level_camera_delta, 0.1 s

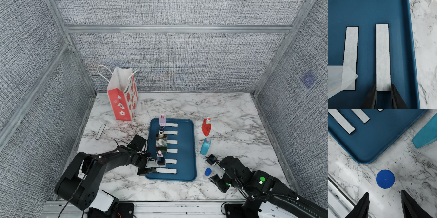R 220 803 255, -37 84 39, 72 0 70, 47. L -56 874 310, 58 81 -3, -7 1 -100, 22. Camera 896, -1 78 63, 100 1 0

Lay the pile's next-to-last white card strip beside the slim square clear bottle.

R500500500500500500501 L502503494498501500497
